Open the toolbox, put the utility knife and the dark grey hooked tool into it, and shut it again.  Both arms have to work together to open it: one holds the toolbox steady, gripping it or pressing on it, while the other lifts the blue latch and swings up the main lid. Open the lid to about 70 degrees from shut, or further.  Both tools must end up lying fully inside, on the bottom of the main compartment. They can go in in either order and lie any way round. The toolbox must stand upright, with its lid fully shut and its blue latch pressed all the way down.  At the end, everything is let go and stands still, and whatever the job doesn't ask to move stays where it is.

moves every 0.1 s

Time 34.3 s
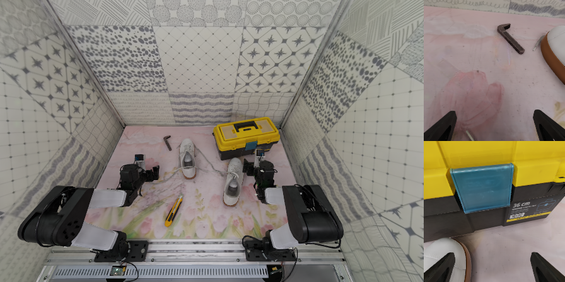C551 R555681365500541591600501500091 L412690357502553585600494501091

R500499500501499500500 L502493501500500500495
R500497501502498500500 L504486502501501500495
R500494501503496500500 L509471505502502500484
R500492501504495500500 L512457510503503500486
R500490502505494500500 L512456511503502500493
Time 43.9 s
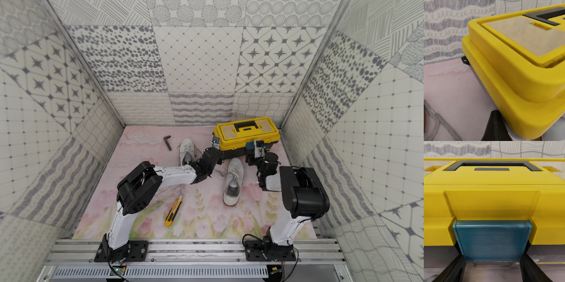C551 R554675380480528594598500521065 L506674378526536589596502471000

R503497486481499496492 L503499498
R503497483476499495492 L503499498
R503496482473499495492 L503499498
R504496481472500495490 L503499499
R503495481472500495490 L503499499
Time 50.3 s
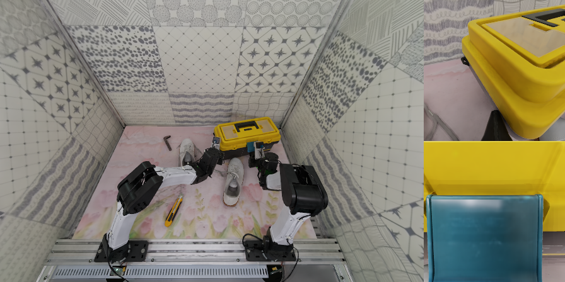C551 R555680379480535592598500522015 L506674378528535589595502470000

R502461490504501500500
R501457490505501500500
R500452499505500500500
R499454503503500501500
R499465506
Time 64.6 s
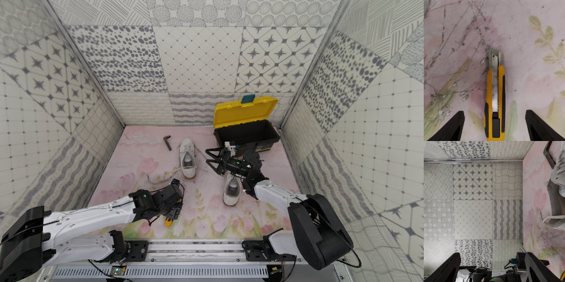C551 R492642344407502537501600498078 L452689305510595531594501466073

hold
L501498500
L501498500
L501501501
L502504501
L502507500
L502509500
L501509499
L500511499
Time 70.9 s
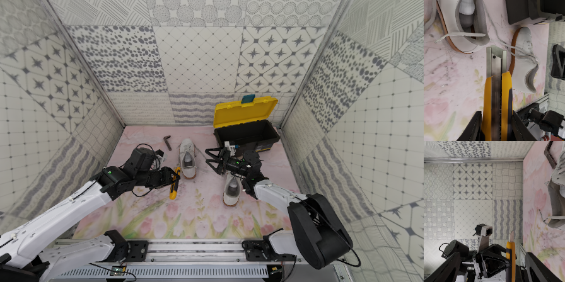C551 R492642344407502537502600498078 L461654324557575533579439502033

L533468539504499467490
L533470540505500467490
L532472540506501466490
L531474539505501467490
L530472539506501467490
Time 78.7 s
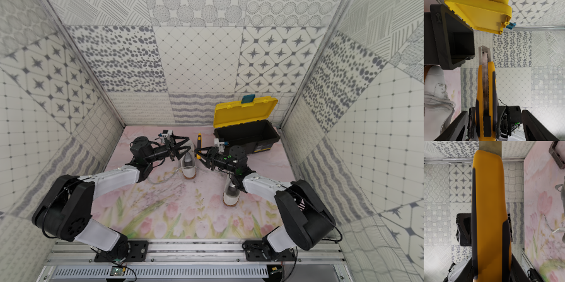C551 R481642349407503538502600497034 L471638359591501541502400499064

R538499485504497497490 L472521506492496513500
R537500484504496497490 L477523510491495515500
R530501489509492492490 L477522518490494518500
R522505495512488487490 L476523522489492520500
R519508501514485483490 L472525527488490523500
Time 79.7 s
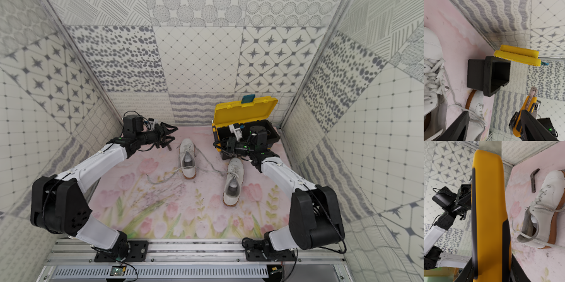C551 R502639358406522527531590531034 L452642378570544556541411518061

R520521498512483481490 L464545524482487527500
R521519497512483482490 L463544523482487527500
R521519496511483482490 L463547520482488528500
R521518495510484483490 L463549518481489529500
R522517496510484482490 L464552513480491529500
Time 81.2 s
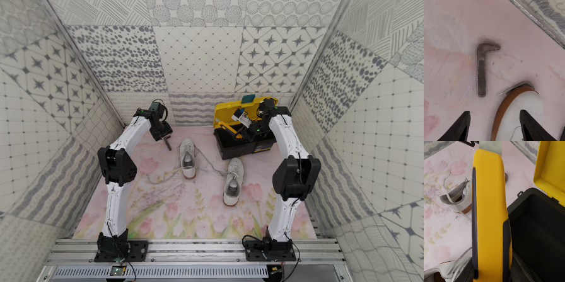C551 R528645378435573521544514589034 L428677401499594533585483550059

R525514503508488483490 L489551493486501513500
R525514504508488483490 L492542492489501509500
R525514505508488483490 L494534494491500507500
R525515505508489483490 L495526492492500506500
R525515506508489482490 L495523492492500506500
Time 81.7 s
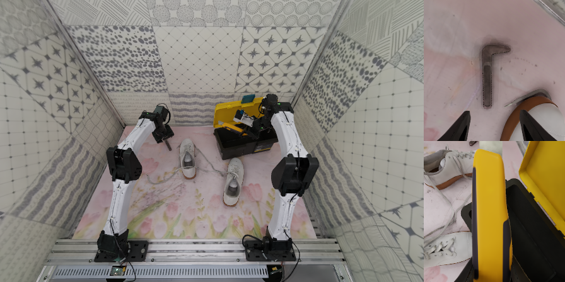C551 R536646383448581528533489594034 L428683403496595531585487550059

R523515508509489482490 L495522489492500505500
R522515511510488483490 L495522488492500505500
R518517516511488483490 L495523487491500505500
R515518521511489483490 L495522487491500505500
R511521526512489483490 L495522487491500505500
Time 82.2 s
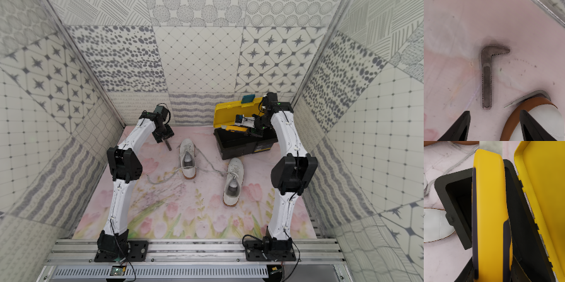C551 R542649389463585537515467593034 L428683403496595531585487550059

R507523530513489482490 L495522487491500505500
R501523531513488483490 L495522487491500505500
R498525528511489484490 L495523487491500505500
R498524521507492488490 L495520488492500505500
R500524517504494490490 L496515490494500504500
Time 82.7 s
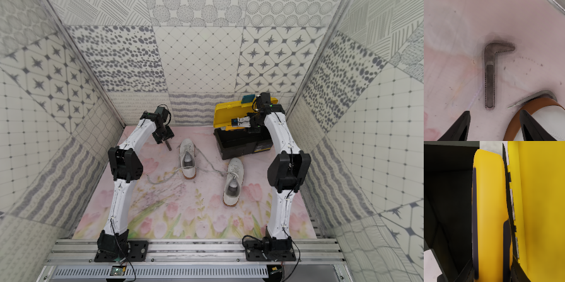C551 R543653401475584549495448586034 L427685402495596528585489551059

R501522515503495492490 L497514491495501504500
R500521513503495493490 L497514491495501504500
R499519509501496495490 L497514491495500504500
R498517506501496496490 L497511492495500503500
R498519505500497496490 L497510492495500503500
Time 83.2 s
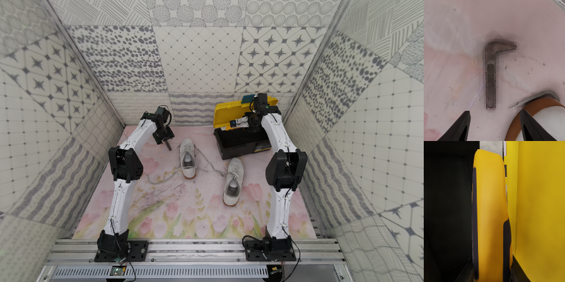C551 R543654406480581554486443581034 L427686402495596528586490551059

R498520505499497496490 L496510492495500503500
R498520504499497497490 L496510492495500503500
R498520503498497497490 L496511492495500503500
R498519503499497497490 L497511492495500503500
R498518501497498498490 L496511492495500503500
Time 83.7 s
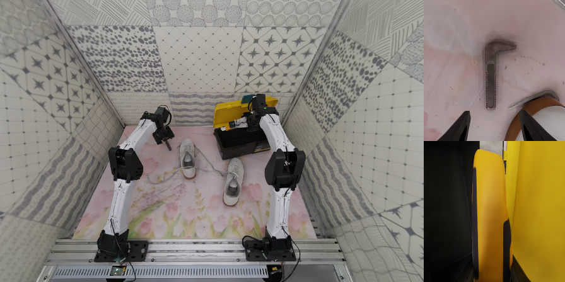C551 R543656409482580557481440578034 L427686401495596528586490551059

R498518499496499500490 L496511492495500503500
R498518497496499500490 L496511492495500503500
R499515497496499501490 L497511492495500503500
R498514497496500501490 L496511492495500503500
R498514496496500501490 L497511493496500503500
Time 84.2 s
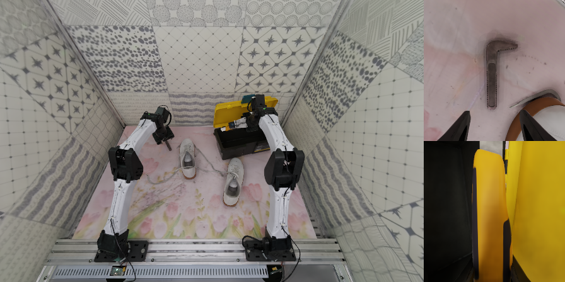C551 R543657409483580557479440577034 L427686401494596527586491551059

R498514496496500501490 L497510494496500503500
R498514496496499501490 L497511494496500503500
R498514495496499501490 L498510494496500503500
R498514495495499501490 L498510494496500502500
R498515495495500501490 L498510494496500502500
R498514495495500501490 L498510495496500502500
R498514495495500501490 L498510495496500502500
R498514495495499501490 L498510495497500502500
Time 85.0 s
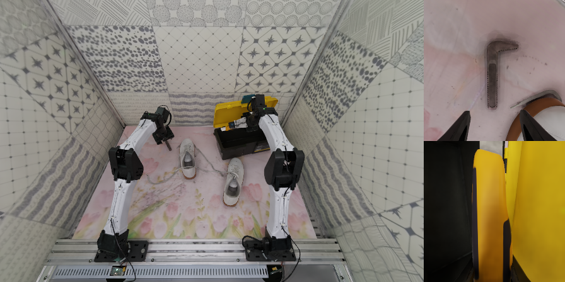C551 R543656409483580558479440577034 L427686401494596527586491551059

R498515495495499502490 L498510494496500502500
R498514495495499502490 L498510494496500502500
R498515495495499502490 L498509494497500502500
R497515495495499502490 L498509494497500502500
R498514495495499502490 L498509494497500502500
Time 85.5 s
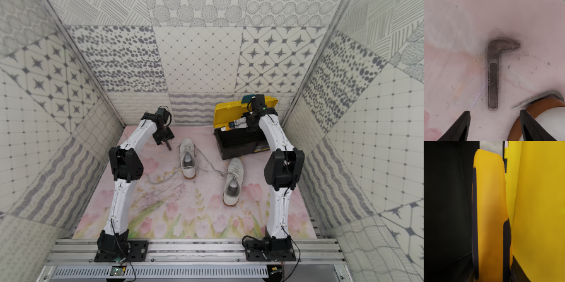C551 R543656409483580558479440577034 L427687401494596526586492551059

R498515495495499502490 L498506495497500502500
R498514495495499502490 L498505496498500502500
R497514495495499502490 L498505496498500502500
R498514495495500502490 L498505496
R498514495495500502490 L499505496
R498514495495499502490 L499504496
R498514495495499502490 L499504496
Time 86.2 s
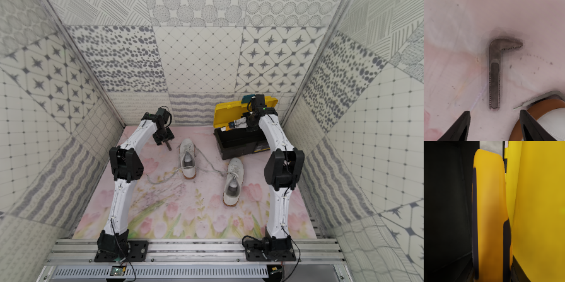C551 R543656409483580558479440577034 L427688400493596525586493551059

R498515495495499502490 L499503496
R498514495495499502490 L499503497
R498514495495499502490 L499501498
R498514495495499502490 L499501498
R498514495495499502490 L499504499
R498515495495500502490 L499506500
R497514495495500502490 L499509501
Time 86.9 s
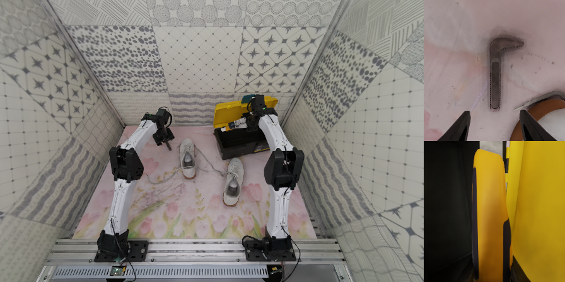C551 R543657410483580557479440577034 L427688400493597525586493551059

R498511495496499502490 L499512502
R498510494496499502490 L499514502
R498509494496499501490 L499516502
R498509494496499501490 L498517502
R498510494496499501490 L498516502
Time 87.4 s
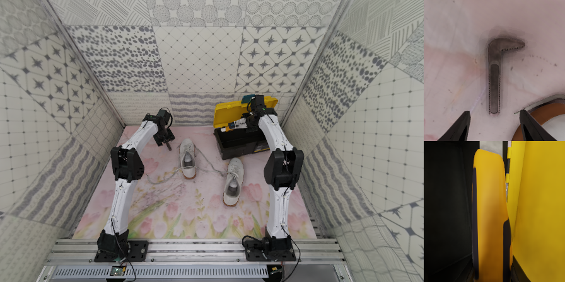C551 R543658410483580557479441578034 L427691401493597525586493551059

R498509495496500502490 L498515503499501501500
R498509495496500502490 L498515503
R498509495497499501490 L498516502
R498509495497499501490 L497518501
R498509495497499501490 L497520501497500501500
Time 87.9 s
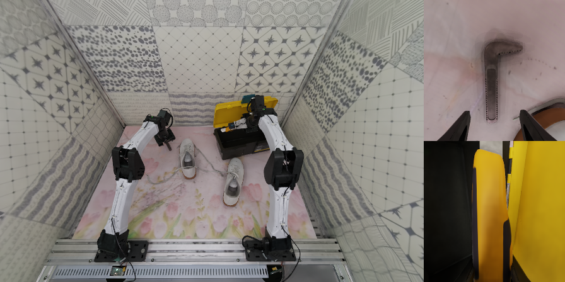C551 R543658409483581556479441578034 L427693403493596526586493550059

R498507495497500502490 L497520500497500501500
R498506496497500502490 L497520500497500501500
R498505496 L497515502
R498504497 L497513502
R498504497 L497515501
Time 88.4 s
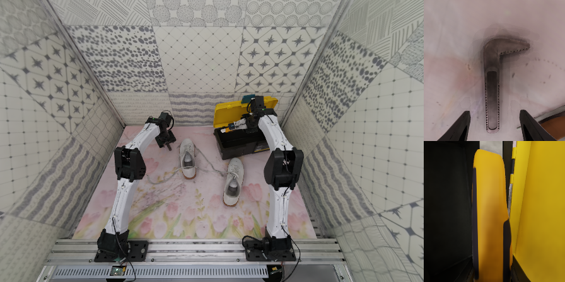C551 R543659409483581556479442579034 L427697403493597525587494550059

R498504497 L497516501
R498504497 L497517500
R498504497 L497518499
R498504497 L497518499
R498504497 L497518499
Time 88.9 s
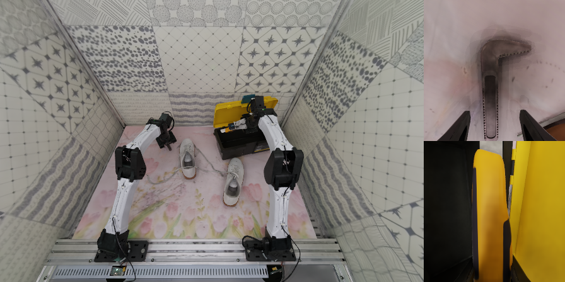C551 R542659409482581556479442579034 L427699404493596526587493550059

R499504497 L497519498
R500503498 L497520498
R500503498 L497520497
R500502499 L497520498
R500502499 L497521498
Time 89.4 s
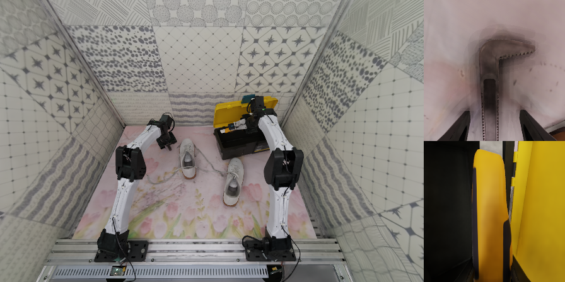C551 R542659408482582555479442579034 L427701404493596526587493550059

R501502499 L500500500500500500500
L500500500
R501502499
R500502499
R500508500498500502490 L499502499
R500513501496500503490 L499504499
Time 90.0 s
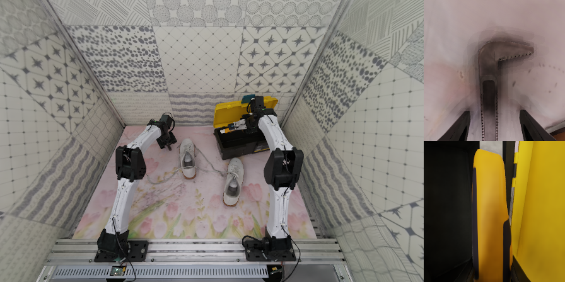C551 R542660408481582554479443579034 L427701404492596527587493550059

R500526502492499507490 L499504500500500500460
R500536503488499510490 L499504499500500500460
R501539503487499513490 L498505499499500500461
R502539501486500514490 L499503499499500500480
R500523498491500511490 L499502499499500500483
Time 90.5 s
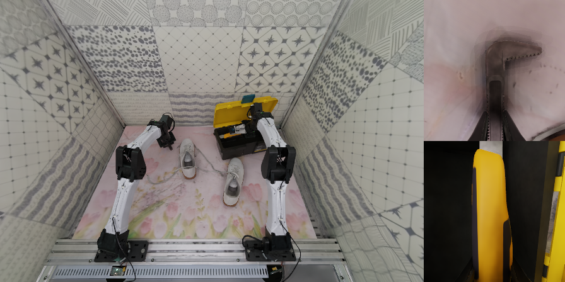C551 R542679410470587539485455588034 L427702404492596527587493549018

R498522498492500511490 L499502499499500500483
R497524497492500512490 L499502499499500500483
R497532499491500513490 L499502499
R498540498490500512490 L499502499
R501536497491501511490 L499502499
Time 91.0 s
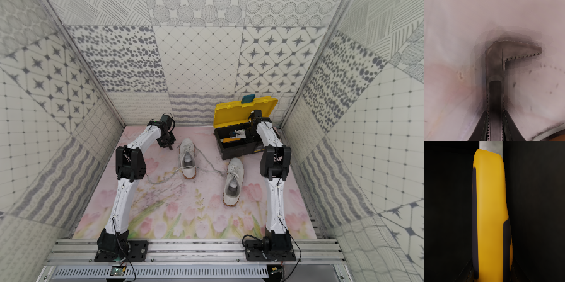C551 R541692409460586530489463592034 L427702404492596527587493549018

R500526497493501510490 L499502499
R499512499496501508490 L498495497
R498505501498501507490 L498488495499500499490
R498499501499500505490 L497475490499500497490
R499497501500501503490 L496461486500500496490
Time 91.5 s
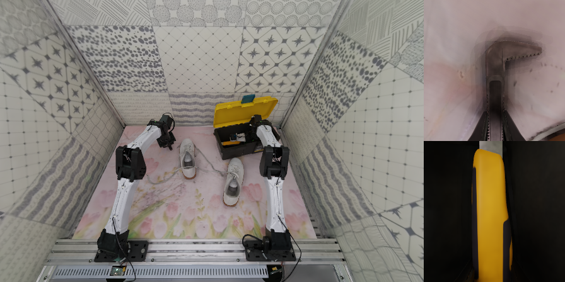C551 R541699409454585526491467594034 L427701402493597524587494549018

R501497501 L496454484500500496490
R501497500499501502516 L497442486503500494490
R501497500499501502516 L499434491507499492490
R501497500499501502514 L500433491507499491490
R502500498 L505433493510498488490
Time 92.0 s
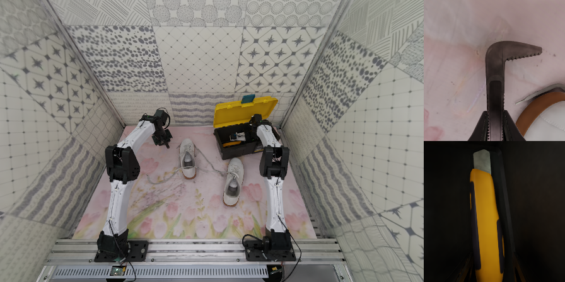C551 R541698409453584527492465593048 L427687398499597525586489549018

R502501498 L510436495511498486490
R502501498 L513442496512497485490
R502494498500501500500 L517441499514496483490
R502488498501501498500 L519440500516496481490
R502486498 L517445503516496483490
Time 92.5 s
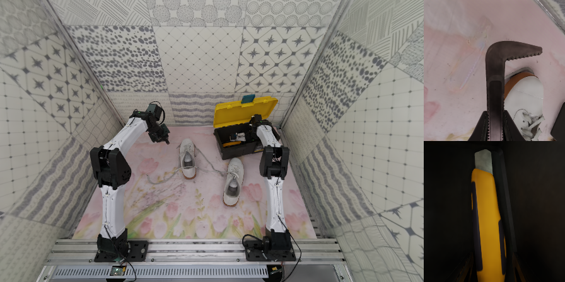C551 R540698409453584527492466594048 L431672394512594532582472550018

R503464499505501493500 L522441503518497481490
R505444500509501489500 L526438502519498478490
R505430500513501485500 L529442497518499477490
R503422500515501484500 L529444497518500477490
R503428498515501484500 L529447497518501478490
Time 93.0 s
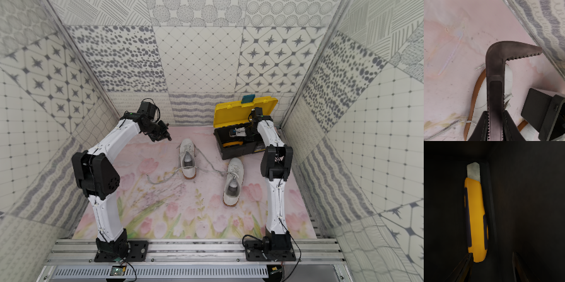C551 R540679410463585538487455589048 L438660390531585544571449548018

R506439496515502484500 L533453494517504478490
R508446495515503483500 L535455490517505477490
R510452497514504484500 L533457491516506479490
R510450492510506490500 L536457488517507477490
R511450482504508497500 L539456485518509475490
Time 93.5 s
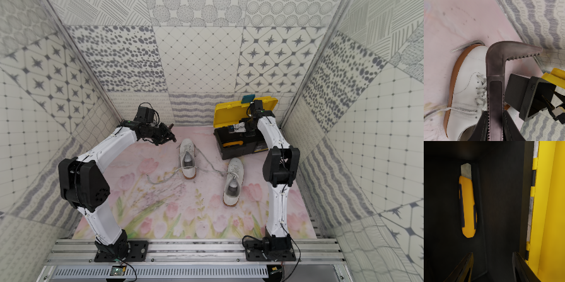C551 R540665406474584547484448584048 L447657383549574547561433542018

R511460482501508499500 L532460487516508479490
R510466473495510505500 L535457486517509478490
R510472467490511509500 L537455484519509476490
R510473460486513514500 L541457476519511473490
R509469456485513516500 L545454473519512471490
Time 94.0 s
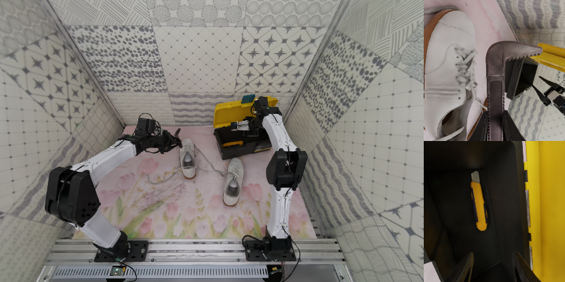C551 R543660398472587541497457590048 L457657374565560546549420534018

R506465454485513518500 L545450474521513469490
R502463453484512519500 L544448474521513469490
R498465456484512519500 L542446473522512469490
R494468459484512520500 L541445473522512469490
R489472463484512520500 L536444474522511471490
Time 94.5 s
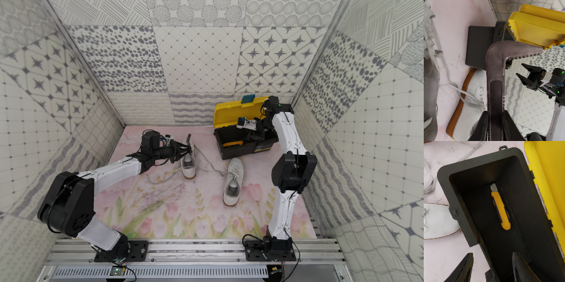C551 R544653385457586527521480596048 L473656362585533542525406522018

R484473466484512520500 L532444476521511473490
R480475470483512520500 L525445479520509476490
R477477474483513520500 L521450481519508479490
R475478477483513520505 L515459483516507483490
R474479479483513520505 L511466486514506486490
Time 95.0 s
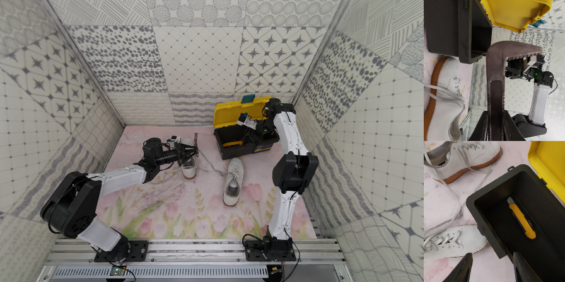C551 R538650379443580518536504593051 L480648357591514539510401512018

R474481478483513520500 L506472489511505489490
R472481477482512520500 L504476491510504492490
R471479478483512520500 L503478491509504493490
R471476482485512520500 L502479491509503494490
R471477483486512520505 L502481491509503495490
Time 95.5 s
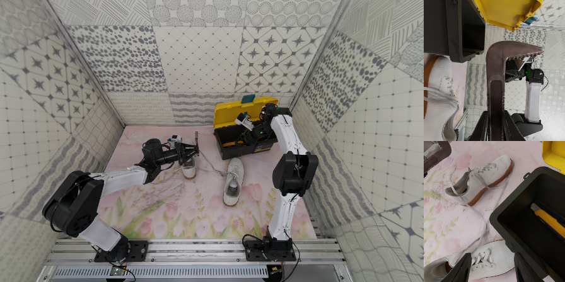C551 R528650372427568509546538580055 L481646357592509539506401509018

R472477485486512521505 L502482491508503495490
R472476486487512521500 L502482492508503495490
R472476487487513521500 L502482492508503495490
R472476488487512520500 L502482492508503496490
R473474489488512520500 L502483492508503496490
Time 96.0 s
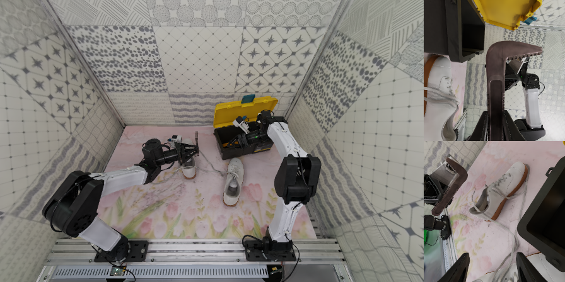C551 R520650367416554507546563562057 L481646357592509539505401510018

R474474492488512520500 L502483492508503496490
R475475491488512521500 L502483492508503496490
R475475493489512521506 L502483492508503496490
R475474494489512521506 L502483491508503496490
R475472496490512521505 L502483492508503496490
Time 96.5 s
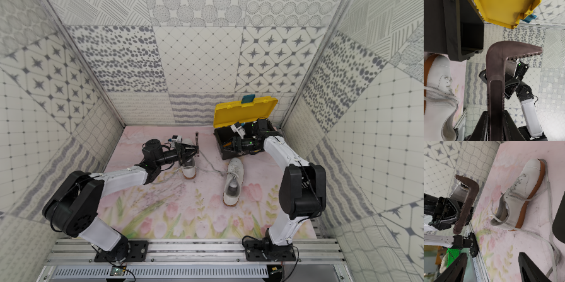C551 R510650361408537512539584537063 L481646356592508538505400509018

R475471497491512521500 L501484494507502496490
R475470499491512521500 L500483496507502496490
R476468501492513521500 L500484496507501497490
R476466505493513520500 L500486496506501497490
R477466509494514519500 L499486497506501497490
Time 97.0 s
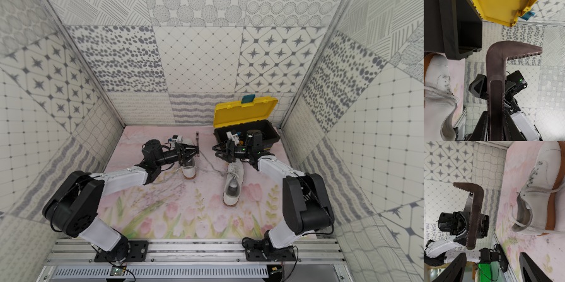C551 R500650357404520518522597511065 L482645356593507537504400507018

R485466512499512515500 L499486497506501497490
R488468514501512513500 L499486497506501497490
R491472515501511511500 L499487497505501497490
R490478513500510510500 L499487497505501497490
R493485511500509507500 L499488498505500498490
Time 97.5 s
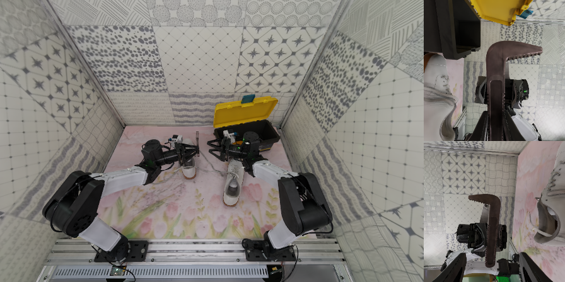C551 R494644358403509524510599502065 L482644355593505536503400506018

R495490511500508506500 L499489498504500498490
R496492512500508506500 L499490498504500498490
R494492511500508506500 L499490498504500498490
R496493509501507505500 L499490498504500498490
R497492508502507504500 L499490498504500498490
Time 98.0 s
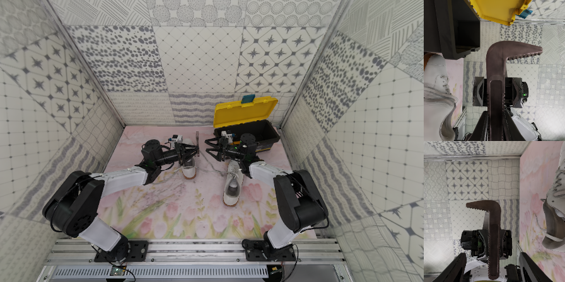C551 R491644360404506528505600496065 L482644355593505536503400505018

R498491509502507504500 L499490498504500498490
R499492508503507503500 L499490498503500498490
R499493507503506503500 L499491498503500499490
R501494506504505502500 L499491499
R502494506504505502500 L499492499
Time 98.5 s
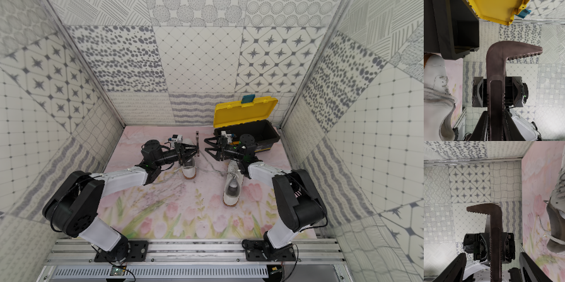C551 R490643361405504530502600494065 L482644355593504536503400505018

R502494506504504501500 L499491498
R502494505504504501500 L499491499
R502494505504504501500 L499491499
R502494506504504501500 L499492499
R502494505504504501500 L499491499
R502494505505504501500 L499492499
R502494505505504501500 L499492498
R502494505505504501500 L499492498
R502494505504504501500 L499492498
R502494505504504501500 L499491498
